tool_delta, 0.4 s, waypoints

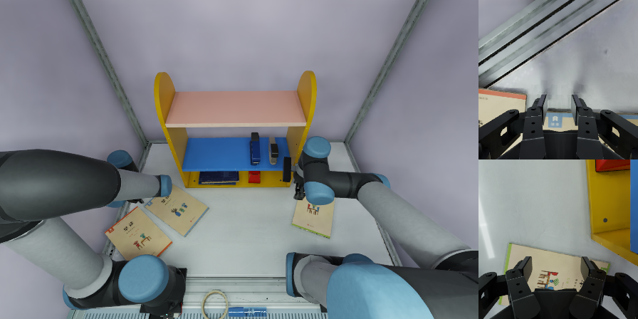R 229 755 469, 0 99 11, 14 -11 98, 62. L -446 869 500, -4 100 3, 54 0 84, 31. Camera 898, -1 77 64, 100 1 0

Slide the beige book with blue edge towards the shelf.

R500500500500500500501 L500500504500500500501
